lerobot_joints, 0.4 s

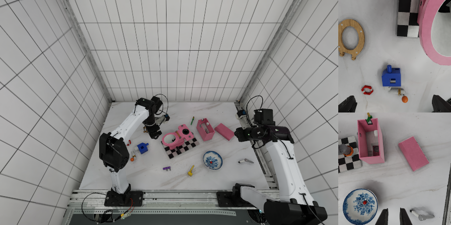R joints -6 65 74 -67 -10 -15, 268 -305 249, 52 12 -85, 20 -98 -1, 16. L joints -24 106 103 -84 0 35, 323 161 176, 4 -1 -100, -86 -51 -2, 93. Camera -119 57 882, 64 1 -76, 0 -100 0
{"right_j1.pos": -6.4, "right_j2.pos": 64.8, "right_j3.pos": 73.6, "right_j4.pos": -67.5, "right_j5.pos": -9.6, "right_j6.pos": -15.0, "right_grip.pos": 18, "left_j1.pos": -24.0, "left_j2.pos": 106.1, "left_j3.pos": 103.0, "left_j4.pos": -84.3, "left_j5.pos": -0.3, "left_j6.pos": 35.1, "left_grip.pos": 99}

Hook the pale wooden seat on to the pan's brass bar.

{"right_j1.pos": -6.4, "right_j2.pos": 64.8, "right_j3.pos": 73.6, "right_j4.pos": -67.5, "right_j5.pos": -9.6, "right_j6.pos": -15.0, "right_grip.pos": 17, "left_j1.pos": -20.0, "left_j2.pos": 116.9, "left_j3.pos": 109.5, "left_j4.pos": -81.2, "left_j5.pos": -1.4, "left_j6.pos": 48.2, "left_grip.pos": 100}
